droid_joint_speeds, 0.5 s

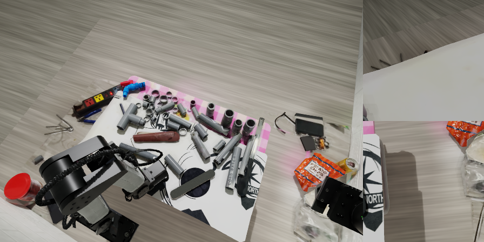R joints -13 76 98 -84 -7 -12, 274 -275 320, 49 0 -87, 1 -100 0, 94. L joints -24 98 16 -15 -77 -93, 192 325 46, 37 90 -22, 92 -39 -7, 46. Camera 57 -16 813, 41 21 -89, 45 -89 0

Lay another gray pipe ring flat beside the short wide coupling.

[0.00, 0.00, 0.00, 0.00, 0.00, 0.00, 0.00, 0.01, -0.45, 0.85, -0.58, 0.96, 0.70, 0.45]
